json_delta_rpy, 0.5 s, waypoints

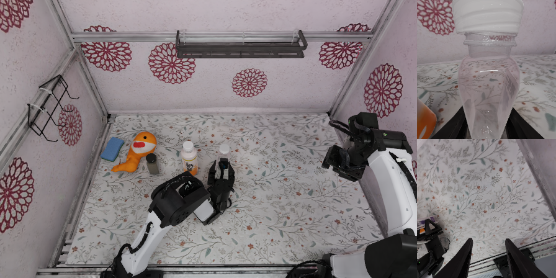R 279 -342 225, 30 -1 -95, -49 -86 -15, 52. L 411 3 58, 99 -9 -9, -10 -99 -7, 48. Camera -130 59 878, 64 0 -77, -1 -100 0

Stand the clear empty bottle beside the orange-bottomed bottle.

{"right": {"position": {"x": -4.0, "y": -9.2, "z": 4.7}, "rotation": {"roll": -0.7, "pitch": -3.0, "yaw": 0.5}, "grip": 0.58}, "left": {"position": {"x": 5.8, "y": 6.9, "z": -1.7}, "rotation": {"roll": -3.4, "pitch": -2.4, "yaw": 2.2}, "grip": 0.48}}
